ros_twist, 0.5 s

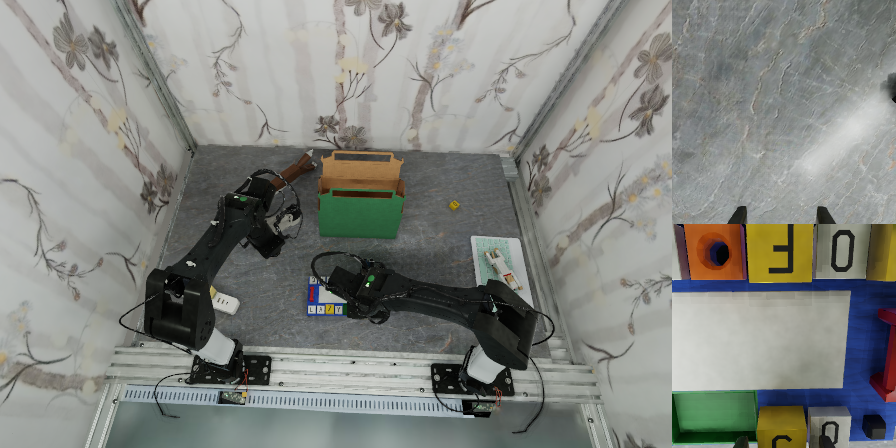R 155 -36 54, 16 -2 -99, 2 -100 2, 33. L 293 221 115, 11 -13 -99, -72 -70 2, 34. Camera -122 33 974, 50 2 -86, 4 -100 0

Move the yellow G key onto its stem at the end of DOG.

right_twist: {linear: {x: -0.001, y: 0.000, z: -0.003}, angular: {x: 0.00, y: 0.00, z: 0.00}}
right_gripper: {position: 0.032}
left_twist: {linear: {x: 0.000, y: 0.000, z: 0.000}, angular: {x: 0.00, y: 0.00, z: 0.00}}
left_gripper: {position: 0.034}
